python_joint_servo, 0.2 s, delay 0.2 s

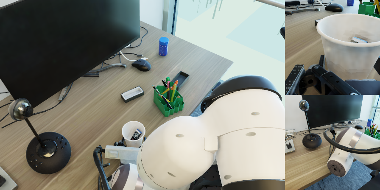R joints 45 53 -11 -111 -82 114 -19, 570 113 47, 58 -76 -29, -79 -61 1, 82. Camera 232 436 842, 44 -49 -75, -74 -67 0
arm.servo_j([0.785, 0.923, -0.194, -1.932, -1.425, 1.983, -0.327])
arm.gripper.move(0.082)

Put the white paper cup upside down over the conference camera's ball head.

arm.servo_j([0.779, 0.881, -0.192, -1.952, -1.413, 1.990, -0.350])
arm.gripper.move(0.072)
